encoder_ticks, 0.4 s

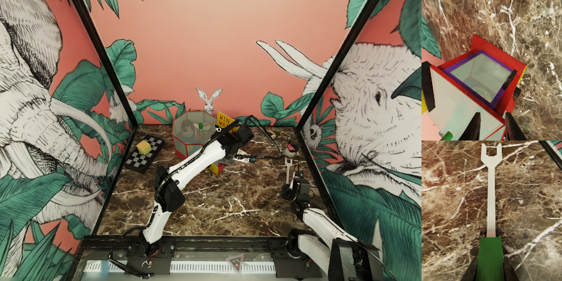R joints -6 58 13 0 10 10, 263 -354 42, 69 -23 -68, -33 -94 -1, 24. L joints -51 121 128 -77 -21 59, 344 -23 220, 47 -4 -88, -84 27 -46, 26. Camera -122 58 874, 65 0 -76, 1 -100 1
1983,2706,2193,2053,2157,2160,24,1473,3422,3509,1171,1814,2719,26

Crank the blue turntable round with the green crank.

1983,2703,2197,2063,2168,2164,0,1574,3296,3372,1345,1961,2597,20
